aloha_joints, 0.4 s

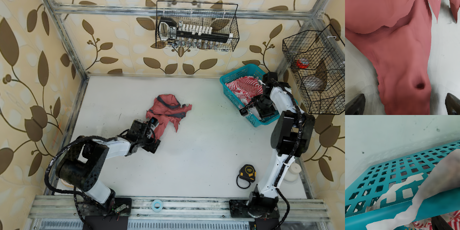R joints -10 119 98 -56 7 -116, 445 -399 89, 21 -16 -97, 94 30 15, 68. L joints -25 90 33 2 4 6, 314 144 24, 50 -32 -80, -54 -84 0, 94. Camera -159 46 961, 55 -1 -84, 1 -100 1
[-0.428, 1.570, 0.578, 0.042, 0.077, 0.111, 1.00, -0.169, 2.074, 1.714, -0.978, 0.128, -2.028, 0.73]

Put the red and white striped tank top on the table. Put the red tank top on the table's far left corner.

[-0.439, 1.657, 0.562, 0.188, 0.072, 0.088, 0.36, -0.176, 2.115, 1.664, -0.896, 0.110, -2.032, 0.19]
